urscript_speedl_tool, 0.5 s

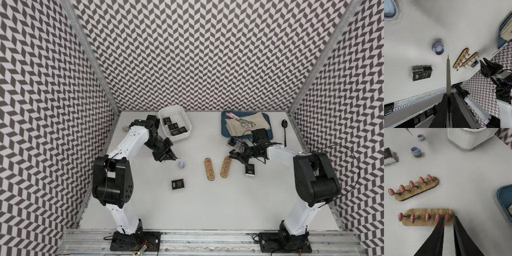R 198 827 484, -67 70 27, 35 -2 94, 18. L -88 747 424, 60 79 -8, 70 -48 52, 8. Camera 884, -1 78 63, 100 1 0

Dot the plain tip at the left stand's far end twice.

speedl(in_tool([0.064, -0.027, 0.038, 0.24, 0.00, -0.23]), a=5) # right
rq_move(207) # right
speedl(in_tool([0.000, 0.000, 0.000, 0.00, 0.00, 0.00]), a=5) # left
rq_move(255) # left
